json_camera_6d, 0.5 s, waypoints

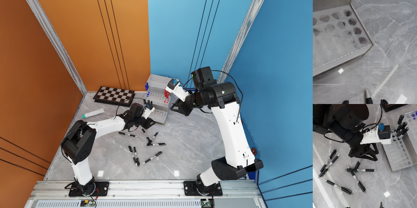R 81 12 619, -57 21 80, 56 -62 56, 27. L -26 120 905, 66 17 73, 66 34 -67, 30. Camera 878, 0 -65 -76
{"right": {"position": [0.081, 0.012, 0.619], "rotation": [-0.606, -0.761, -0.233, 0.559, -0.615, 0.555], "gripper": 0.027}, "left": {"position": [-0.026, 0.120, 0.905], "rotation": [0.361, -0.925, -0.116, 0.656, 0.341, -0.673], "gripper": 0.030}}

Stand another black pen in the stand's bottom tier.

{"right": {"position": [0.082, 0.012, 0.619], "rotation": [-0.606, -0.761, -0.233, 0.559, -0.616, 0.555], "gripper": 0.028}, "left": {"position": [-0.047, 0.220, 0.844], "rotation": [0.530, -0.796, 0.294, 0.831, 0.417, -0.369], "gripper": 0.031}}
